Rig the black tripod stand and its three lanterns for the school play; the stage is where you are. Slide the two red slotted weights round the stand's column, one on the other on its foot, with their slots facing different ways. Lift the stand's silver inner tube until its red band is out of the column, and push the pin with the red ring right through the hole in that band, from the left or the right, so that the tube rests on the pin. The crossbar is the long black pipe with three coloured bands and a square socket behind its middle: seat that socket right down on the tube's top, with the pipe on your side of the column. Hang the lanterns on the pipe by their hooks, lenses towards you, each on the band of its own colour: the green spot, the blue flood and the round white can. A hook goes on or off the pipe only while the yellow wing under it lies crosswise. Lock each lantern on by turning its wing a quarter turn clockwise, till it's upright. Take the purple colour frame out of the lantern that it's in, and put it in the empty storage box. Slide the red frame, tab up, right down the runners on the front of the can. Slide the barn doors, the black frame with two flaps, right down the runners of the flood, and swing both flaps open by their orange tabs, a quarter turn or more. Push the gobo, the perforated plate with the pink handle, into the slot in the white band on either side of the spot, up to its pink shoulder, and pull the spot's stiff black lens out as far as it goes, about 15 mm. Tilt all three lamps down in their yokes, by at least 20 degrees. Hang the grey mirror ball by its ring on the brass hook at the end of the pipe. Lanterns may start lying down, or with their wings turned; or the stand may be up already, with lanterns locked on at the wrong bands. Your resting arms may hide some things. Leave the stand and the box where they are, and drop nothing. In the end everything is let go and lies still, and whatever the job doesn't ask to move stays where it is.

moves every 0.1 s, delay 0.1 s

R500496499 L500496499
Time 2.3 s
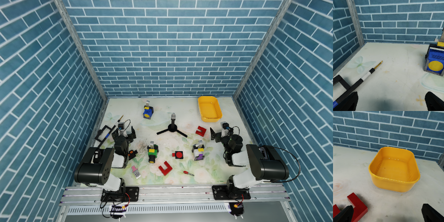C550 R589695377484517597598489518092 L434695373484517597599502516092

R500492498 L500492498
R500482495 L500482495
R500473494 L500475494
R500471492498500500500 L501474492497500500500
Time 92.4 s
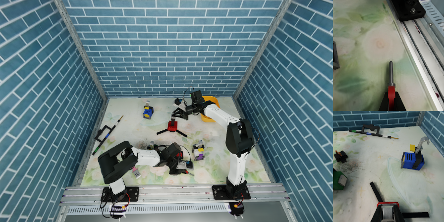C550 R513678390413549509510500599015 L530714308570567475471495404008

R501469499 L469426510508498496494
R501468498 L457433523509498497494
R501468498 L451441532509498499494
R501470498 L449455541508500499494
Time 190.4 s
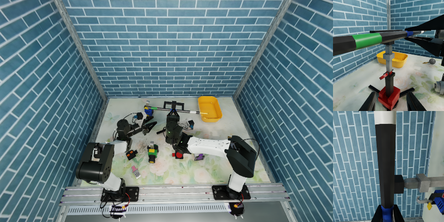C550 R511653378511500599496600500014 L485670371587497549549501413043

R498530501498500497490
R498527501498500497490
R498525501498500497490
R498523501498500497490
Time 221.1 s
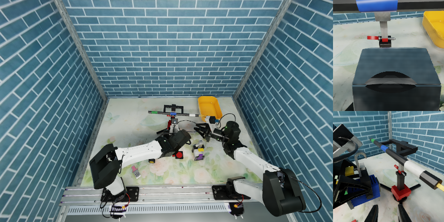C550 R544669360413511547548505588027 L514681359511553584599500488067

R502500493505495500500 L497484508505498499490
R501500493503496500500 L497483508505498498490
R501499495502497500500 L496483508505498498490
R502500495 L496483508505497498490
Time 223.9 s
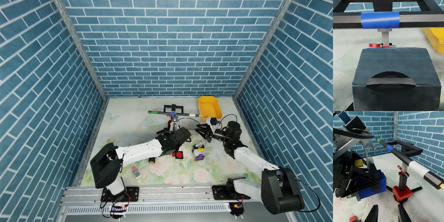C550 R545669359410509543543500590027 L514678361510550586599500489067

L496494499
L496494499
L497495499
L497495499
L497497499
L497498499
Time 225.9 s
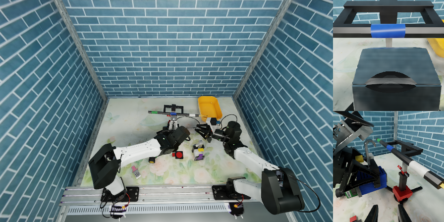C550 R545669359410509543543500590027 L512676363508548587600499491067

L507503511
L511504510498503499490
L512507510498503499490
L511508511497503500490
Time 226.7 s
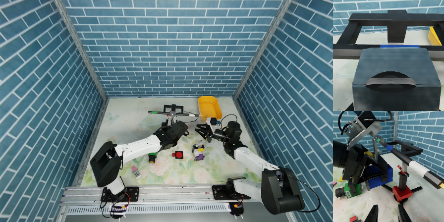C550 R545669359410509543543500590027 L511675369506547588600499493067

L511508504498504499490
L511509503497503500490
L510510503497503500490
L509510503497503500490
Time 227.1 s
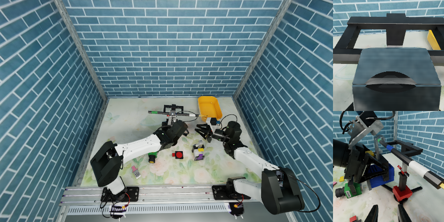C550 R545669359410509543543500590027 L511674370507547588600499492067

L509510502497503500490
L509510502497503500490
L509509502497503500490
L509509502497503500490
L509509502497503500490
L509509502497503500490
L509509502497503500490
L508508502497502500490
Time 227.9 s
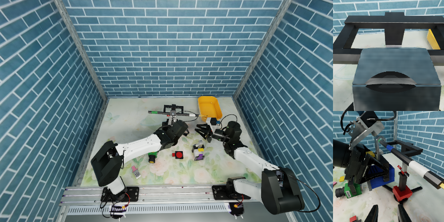C550 R545669359410509543543500590027 L512675370508547588600499492067

L505505501
L502502501
hold
hold
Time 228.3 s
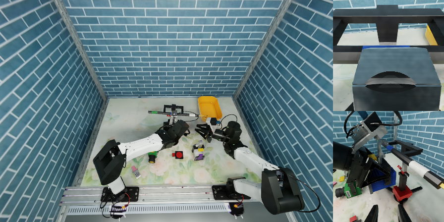C550 R545669359410509543543500590027 L514676370509549587600499490067

hold
L500500503
L501500506
L501500509
L501501509
L501502506
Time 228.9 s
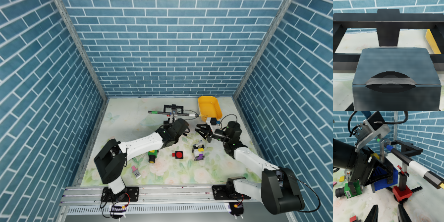C550 R545669359410509543543500590027 L514676372509549587600498491067

L501501506
L502501506
L502500506
L502499507
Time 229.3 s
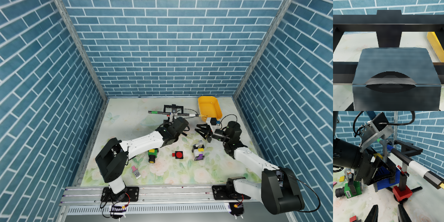C550 R545669359410509543543500590027 L514677374508550586600499491067

L503499507
L503499506
L502499504
L502499502
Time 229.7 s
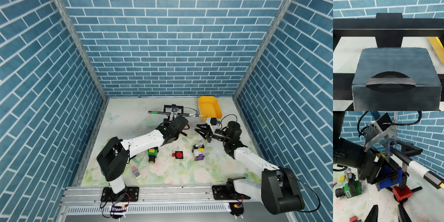C550 R545669359410509543543500590027 L514677376508550586600499491067

L502499501
L502498501
L502498501
L502498501
L502499501
L502498501
L502498501
L502499501
L502499501
L502499501
L502501501
L502504501
L502507500
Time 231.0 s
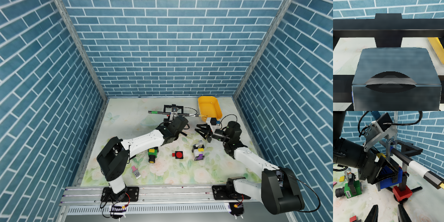C550 R545669359410509543543500590027 L514677376509550586600499491067

L501509500
L500513499
L499516499
L499518498
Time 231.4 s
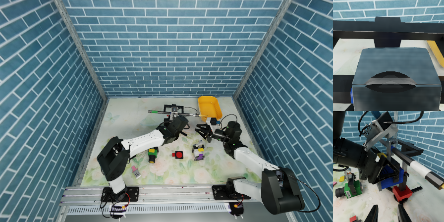C550 R545669359410509543543500590027 L515676377509549587600498490067

L499520498
L498520498
L498519498
L497517498
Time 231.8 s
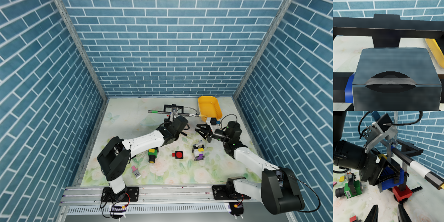C550 R545669359410509543543500590027 L515677377510548587599497490067

L497516498
L497516498
L497516498
L497516498
L497516498
L497515498
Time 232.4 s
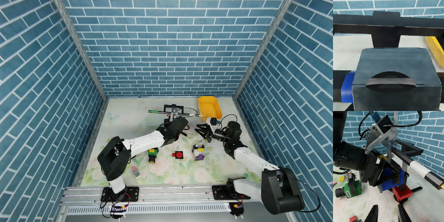C550 R545669359410509543543500590027 L515678377510548587599497490067

L497509498
L499504499
L499504498
L499504498
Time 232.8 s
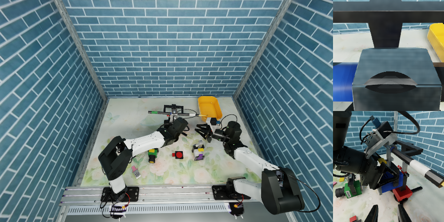C550 R545669359410509543543500590027 L515680377509548587600498491067

L498504498
L498504498
L498504498
L498504498
L498504498
L498504498
L499504498
L499504499499501501518
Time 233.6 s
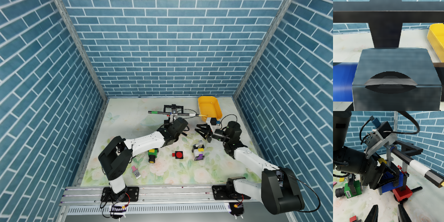C550 R545669359410509543543500590027 L515680377509548587600498491067

L500505499500500500518
L500504499500500500517
L499506498
L497508497498500503500
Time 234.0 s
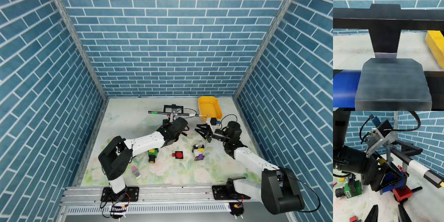C550 R545669359410509543543500590027 L515679378510546588599496491084

L497510496497500503500
L495506491497500503500
L494501486497500503500
L493495480497500503500
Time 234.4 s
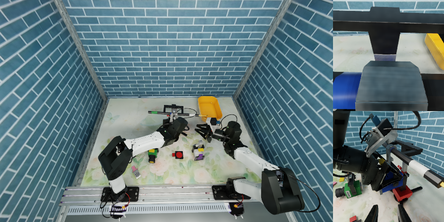C550 R545669359410509543543500590027 L515679378511546588599495491084

L492488475497500503500
L491482469498500502500
L491483467498499502500
L490489469497499503500
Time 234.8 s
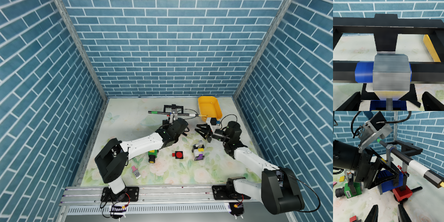C550 R545669359410509543543500590027 L515675373511545588599495490084

L490498477496498504500
L489501480496498505500
L490500480497498504500
L491496480497499503500
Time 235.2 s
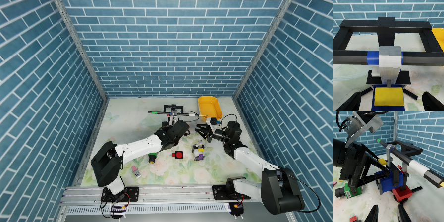C550 R545669359410509543543500590027 L515673368511546588599496490084

L492494480498499502500
L491495483498499503500
L491496483498499503500
L491496483498499503500
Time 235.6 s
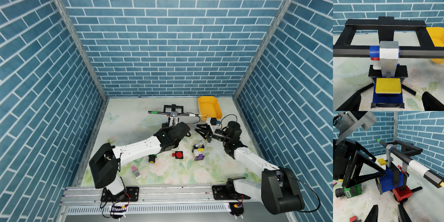C550 R545669359410509543543500590027 L514671365511546588599496490084

L491495484498499503500
L492496486498499502500
L492498489498499502500
L492498490498499502500
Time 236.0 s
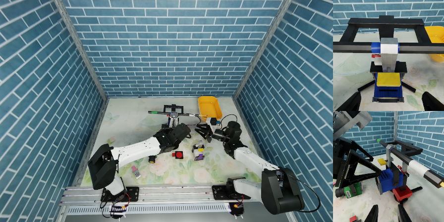C550 R545669359410509543543500590027 L514671363511547588599496490084

L493497491
L493497491
L493497491
L493496491
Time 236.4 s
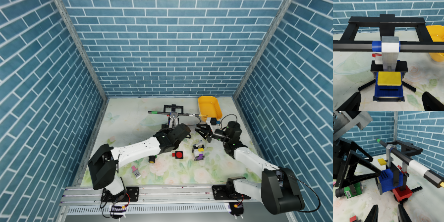C550 R545669359410509543543500590027 L514671363510547587599496490084

L494496491
L494496491
L494496491
L494496492
L494496492
L494496493
L495498494
L495498494
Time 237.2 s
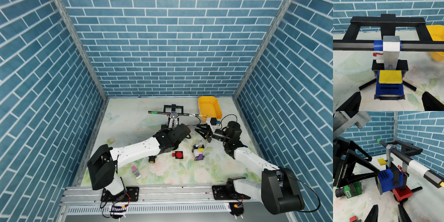C550 R545669359410509543543500590027 L513671362510548587599496491084

L495498494
L495498494
L496498494
L496498494
L496498495
L497499497
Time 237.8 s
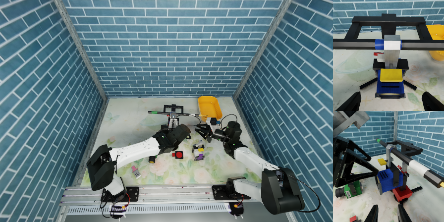C550 R545669359410509543543500590027 L513670361510548587599497491084

L497498497
L497498497
L497498497
L497498497
L497498497
L498498498
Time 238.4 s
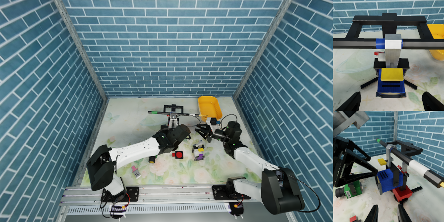C550 R545669359410509543543500590027 L513670361509548587600497491084

L499499499
hold
hold
L500500498501498495500
L500500496502497489500
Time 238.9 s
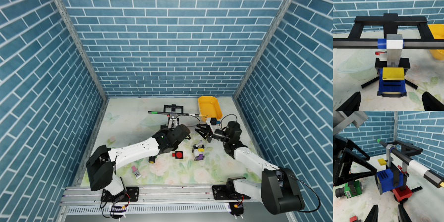C550 R545669359410509543543500590027 L512670361509548587600497491084

L500499492505495477488
L501500490507492467488
L503498489509489454482
L506494489511487444488
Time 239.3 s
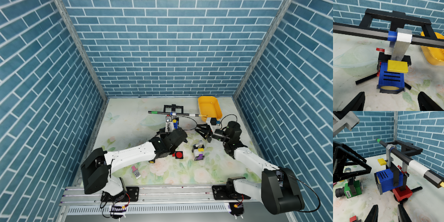C550 R545669359410509543543500590027 L511671358514543589598478496070

L506491489513486439483
L506488490513485436488
L505484491513485436484
L503483491513485437490
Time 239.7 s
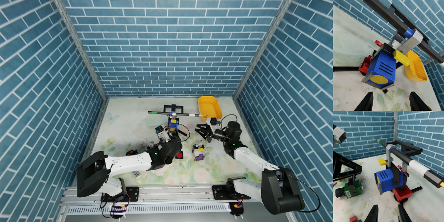C550 R545669359410509543543500590027 L512672353519524595574433502048

L501486492512487442487
L500492493510488449492
L498493494508490456491
L497493495507491462495
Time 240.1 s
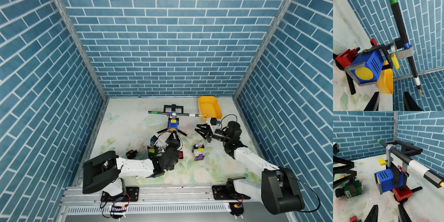C550 R545669359410509543543500590027 L513669350514504599531405500033

L498495506506494472495
L499499517504496480500
L501501520503499489500
L502499521502500493500
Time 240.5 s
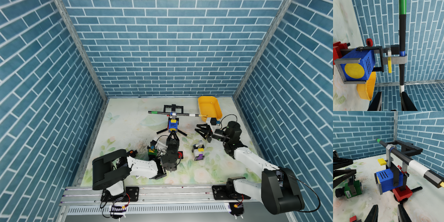C550 R545669359410509543543500590027 L512667351506496600504400496027

L506498514501502496500
L509500508501504498500
L509503504501505500500
L508505504500504501500
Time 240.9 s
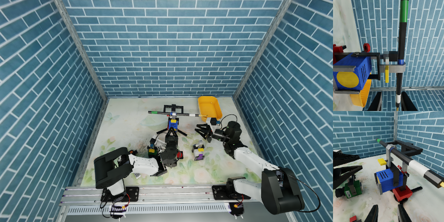C550 R545669359410509543543500590027 L511666355503494600499400494027

L508505504500504502500
L508506504500504502500
L507506504500504502500
L507506504500504502500
L507506504500503502500
L507506504500503502500
L507506504500503502500
L507506504500503502500
L507506504500503502500
L507506504500503502500
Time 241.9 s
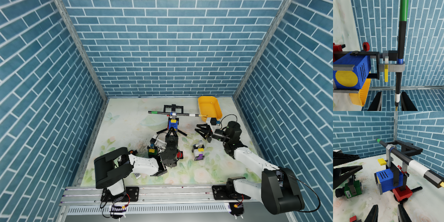C550 R545669359410509543543500590027 L511666355504494600498400494027

L506504503500503502500
L504500502
L503498501
L502498501
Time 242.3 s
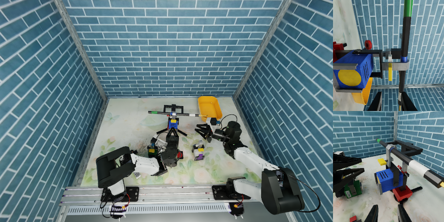C550 R545669359410509543543500590027 L513667355506495600500400495027

L501499501
hold
hold
L501500507
L501501514
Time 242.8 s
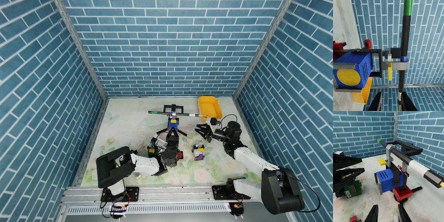C550 R545669359410509543543500590027 L513667356506494600500400494027

L502501521
L503501523499500501500
L504501519
L505502514
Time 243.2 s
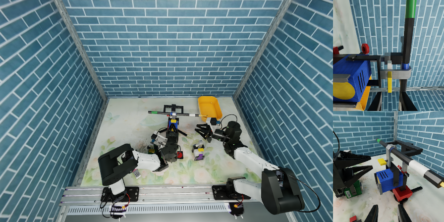C550 R545669359410509543543500590027 L512666362504494600499400494027

L504505507499502502500
L504506503499502502500
L503505501
L502503500
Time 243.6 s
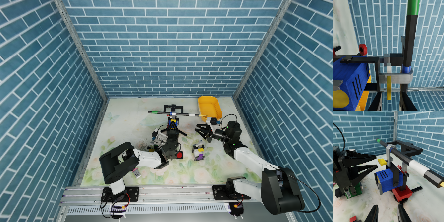C550 R545669359410509543543500590027 L513667365505494600499400494027

L501503500
L501503500
L500503500
L500503500
L500503500
L500503500
L500503500
L500503500
L500503500
L500503503
L500502506
L501502508
L502499509
